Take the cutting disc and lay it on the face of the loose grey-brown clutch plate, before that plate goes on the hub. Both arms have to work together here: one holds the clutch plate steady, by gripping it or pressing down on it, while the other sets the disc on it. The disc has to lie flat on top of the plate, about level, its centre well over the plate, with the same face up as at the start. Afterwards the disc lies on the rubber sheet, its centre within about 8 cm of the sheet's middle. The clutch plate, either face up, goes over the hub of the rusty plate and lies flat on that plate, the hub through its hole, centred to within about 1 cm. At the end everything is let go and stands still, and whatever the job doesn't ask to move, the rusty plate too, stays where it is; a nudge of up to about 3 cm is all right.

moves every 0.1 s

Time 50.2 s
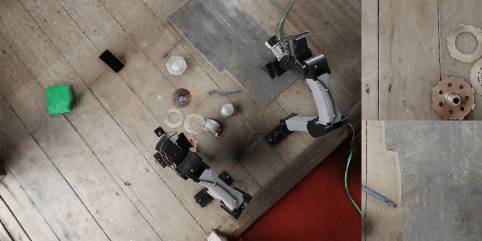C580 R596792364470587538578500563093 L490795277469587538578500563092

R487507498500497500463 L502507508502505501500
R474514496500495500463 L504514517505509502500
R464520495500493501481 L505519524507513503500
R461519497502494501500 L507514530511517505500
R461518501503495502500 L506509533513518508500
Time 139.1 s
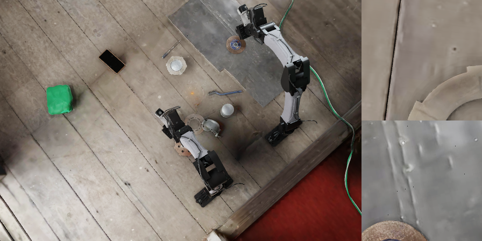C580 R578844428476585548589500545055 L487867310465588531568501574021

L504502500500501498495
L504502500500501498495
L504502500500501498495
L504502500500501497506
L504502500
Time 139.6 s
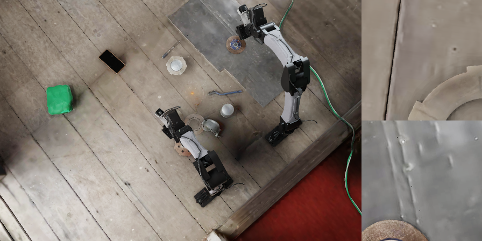C580 R578844428476585547589500545055 L487867310465588531568501574021

L504502500
L503502500
L503502500
L503502500
L504502500
L503502500
L504502500
L504502500
L504502500
L504502500
L502499502501501499500
L501496505
L498491509503501500500
L496486512505501501500
L493480516507501502500
L492474520508501503500
L489465525507501503500
L484455529506501503500
L486445521504501502500
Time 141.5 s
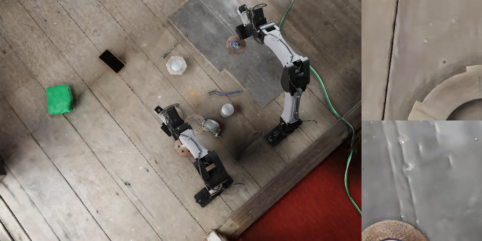C580 R578844428477585548589499545055 L486862313466588532568500573021

L492442507501500501500
L503451486499501500500
L509454472500501500500
L508455472503502502500
L509464468504503503500
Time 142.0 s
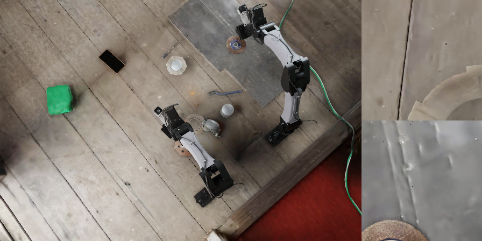C580 R578844428477585548589499545055 L488852308469591528567500574021

L511476466503504504500
L513481462503505504500
L507479476505504505500
L506477479506505506500
L506478477507505506500
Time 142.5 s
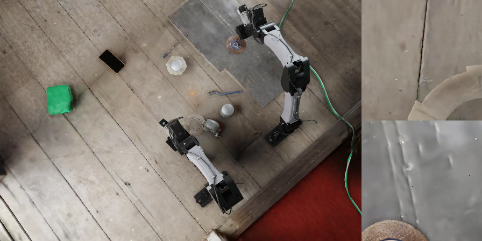C580 R578844428477585548589499545055 L494851293471592527569500573021

L509480471506505505500
L505479478506504505500
L504484486506505506500
L503491489505505505500
L502494489505504505500
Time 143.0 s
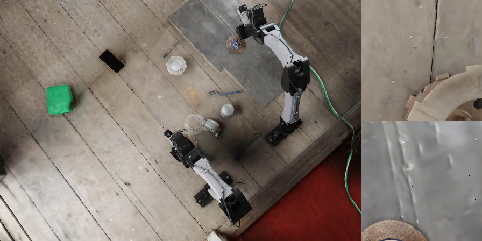C580 R578844428477585548589499545055 L500852280473592528570499571021

L499491493506503506500
L497488497506503507500
L496486501507503507500
L494485502507503507500
L494486502507503507500
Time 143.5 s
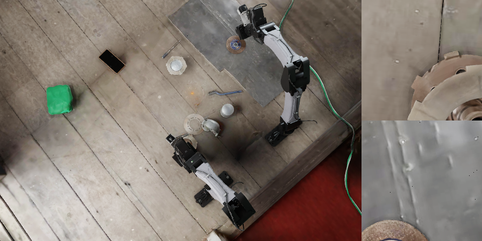C580 R578844428477585548589499545055 L502855275474593527571499570021

L494486502507503507500
L494486503507503507500
L492484505507502507500
L491483508507502507500
L491482509507502508500
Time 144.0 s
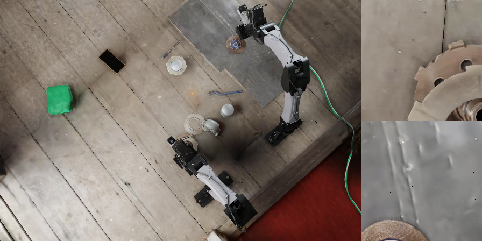C580 R578844428477585548589499545055 L503856273474593527571499570021

L491482509507502507500
L491482509507502507500
L490482510507502508500
L490482509507502507500
L490482510507502507500
L490482510507502508500
L490482510507502508500
L490482510507502508500
L490482510507502508500
L490482510507502508500
L491483509506502507500
L492488507505502505500
L494492505503501503500
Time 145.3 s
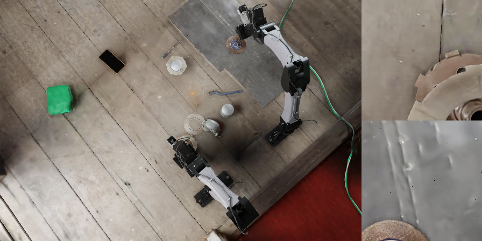C580 R578844428477585548589499545055 L502853275471590531572500569021

L495493505502500502500
L496494505502500502500
L496494505
L496494504502500502500
L496494504
L496494504
L496494504
L496494504
L496494504
L496494504
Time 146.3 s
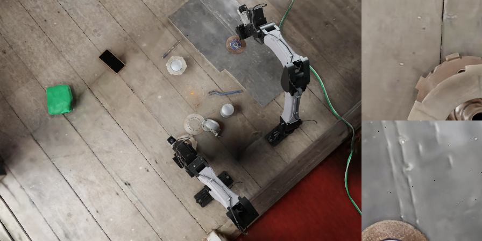C580 R578844428477585548589499545055 L502853275470590532572500569021

L497495503
L497495503
L497495503
L497495503
L497495503
L497495503
L497495503
L498496502
L499497501
hold
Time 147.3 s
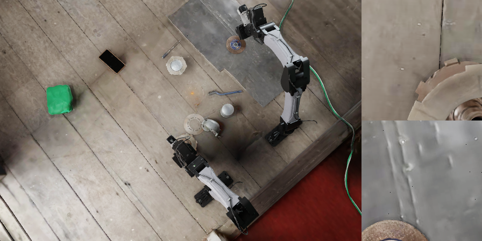C580 R578844428477585548589499545055 L501852276469589533573500569021

hold
L500504501
L500508502
L500513503
L502519501
L504520498
L506523496497499497500
